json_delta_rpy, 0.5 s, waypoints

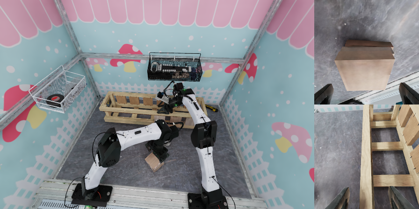R 462 -21 199, 0 81 -58, 100 -1 -2, 57. L 191 -20 86, -15 12 -98, -67 -75 1, 93. Camera -105 -41 824, 70 4 -72, 7 -100 1

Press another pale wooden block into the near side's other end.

{"right": {"position": {"x": -3.4, "y": -1.2, "z": -13.0}, "rotation": {"roll": 0.2, "pitch": -1.0, "yaw": 0.0}}, "left": {"position": {"x": -1.6, "y": 1.2, "z": -32.0}, "rotation": {"roll": 3.4, "pitch": 2.6, "yaw": -0.1}, "grip": 0.96}}
